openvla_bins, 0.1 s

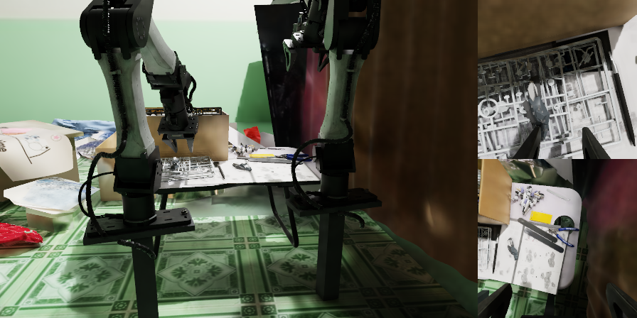R 191 -268 1038, -14 72 68, 96 -6 26, 94. L -158 -31 1014, 6 72 69, 100 -1 -7, 40. Camera 315, -1 -97 -26

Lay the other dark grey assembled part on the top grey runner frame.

128 128 128 128 128 128 255 138 129 131 129 121 125 120
